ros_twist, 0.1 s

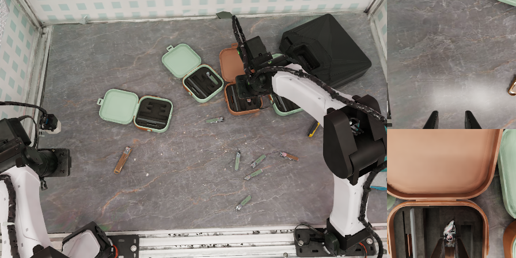R 437 -118 39, 34 6 -94, 12 -99 -1, 12. L 215 394 102, 33 0 -94, -1 -100 0, 28. Camera -20 47 880, 37 1 -93, -3 -100 -2

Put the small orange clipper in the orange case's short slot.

right_twist: {linear: {x: -0.010, y: -0.003, z: -0.008}, angular: {x: 0.00, y: 0.00, z: 0.00}}
right_gripper: {position: 0.000}
left_twist: {linear: {x: 0.000, y: 0.000, z: 0.000}, angular: {x: 0.00, y: 0.00, z: 0.00}}
left_gripper: {position: 0.028}
